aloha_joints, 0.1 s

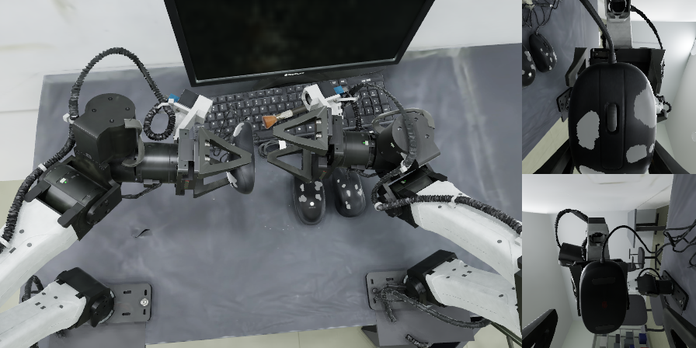R joints 27 72 26 54 -57 98, 214 -38 248, 9 99 6, -3 7 -100, 94. L joints -34 62 45 -5 54 -73, 179 22 262, -1 -97 -23, 4 -23 97, 61. Camera -16 -2 821, 31 -1 -95, -5 -100 0
[-0.599, 1.091, 0.779, -0.084, 0.944, -1.281, 0.65, 0.473, 1.257, 0.446, 0.934, -1.002, 1.710, 1.00]

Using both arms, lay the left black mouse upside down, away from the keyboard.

[-0.595, 1.094, 0.780, -0.064, 0.947, -1.275, 0.51, 0.512, 1.323, 0.419, 1.156, -0.935, 1.796, 1.00]
